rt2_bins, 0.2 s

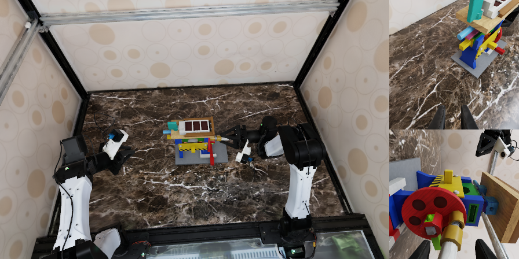R 362 -106 109, 3 100 -1, -6 1 100, 48. L 278 253 201, 57 -63 -53, -74 -67 0, 19. Camera -113 46 927, 54 -4 -84, -7 -100 0

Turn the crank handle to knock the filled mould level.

0 128 131 129 128 128 128 123 128 128 128 128 128 128 204
